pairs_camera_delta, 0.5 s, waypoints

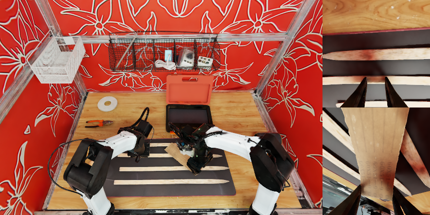R 173 282 840, 5 76 65, 71 -49 51, 57. L -105 236 923, 1 48 88, 100 1 -1, 37. Camera 875, -1 -65 -76

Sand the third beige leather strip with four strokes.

R: position x=-10 y=+11 z=+12 rotation rx=-0.6 ry=+0.6 rz=+1.1 grip=-16 | L: position x=-2 y=+11 z=+5 rotation rx=-0.6 ry=-0.2 rz=+0.6 grip=+1
